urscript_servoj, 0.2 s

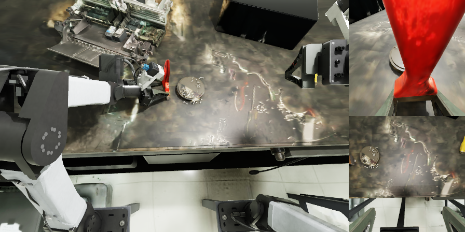R joints -13 77 99 -85 -5 -12, 271 -280 299, 45 -1 -89, -1 -100 1, 92. L joints -9 119 60 10 58 44, 407 20 48, 21 -90 -39, -97 -23 0, 47. Camera 69 11 568, 41 -4 -91, -4 -100 3
servoj([-0.2337, 1.3516, 1.7205, -1.4851, -0.0913, -0.2075]) # right
rq_move(0) # right
servoj([-0.1560, 2.0690, 1.0543, 0.1791, 1.0192, 0.7598]) # left
rq_move(126) # left

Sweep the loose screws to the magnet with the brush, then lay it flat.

servoj([-0.2237, 2.1032, 1.0744, 0.2612, 0.9499, 0.6434]) # left
rq_move(252) # left
